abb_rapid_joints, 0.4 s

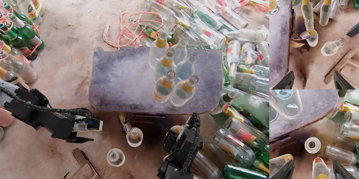R joints 15 72 30 -10 0 0, 298 -232 282, 59 16 -79, 26 -97 1, 70. L joints -79 69 35 -20 -16 -18, 104 24 314, 38 -50 -77, -82 -58 -3, 70. Camera 102 -176 1076, 26 23 -94, 66 -75 0
T_ROB_R: MoveAbsJ [14.8,72.0,29.7,-9.9,-0.2,-0.4], vmax, fine, tool0;
T_ROB_R: g_MoveTo 69.7;
T_ROB_L: MoveAbsJ [-78.9,68.8,35.2,-20.1,-15.9,-18.2], vmax, fine, tool0;
T_ROB_L: g_MoveTo 70.0;

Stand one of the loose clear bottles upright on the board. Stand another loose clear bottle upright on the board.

T_ROB_R: MoveAbsJ [15.1,72.1,29.3,-8.1,-0.4,-0.4], vmax, fine, tool0;
T_ROB_R: g_MoveTo 68.7;
T_ROB_L: MoveAbsJ [-84.3,85.0,35.7,1.7,-12.7,-13.5], vmax, fine, tool0;
T_ROB_L: g_MoveTo 69.3;
